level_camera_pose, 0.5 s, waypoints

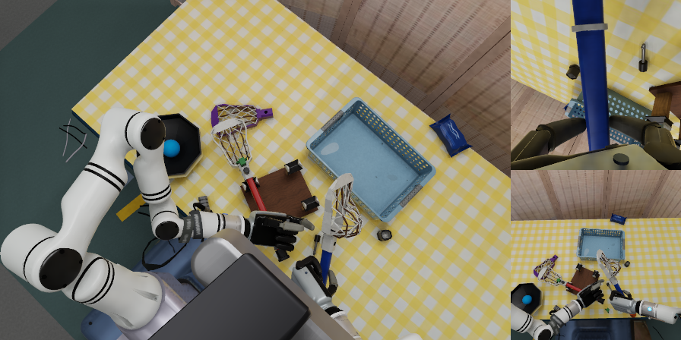R 161 952 -13, 58 69 44, -81 38 45, 21, tips -10 79 127, -9 124 134, -15 89 80, -33 88 75, -52 93 72. L 113 893 80, 82 -57 -12, 58 81 11, 38, tips -7 71 130, -5 132 138, 5 90 80, 22 91 75, 41 97 72. Camera 1110, 0 97 23, 100 0 0
R540738247558569544419538545021t500500500i500500500m500500500r500500500l500500500 L528723270582443488558581511038t500500500i500500500m500500500r500500500l500500500

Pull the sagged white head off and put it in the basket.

R540738247558569544419538545000t500499500i500499500 L535729267578448466562570535044i500499500
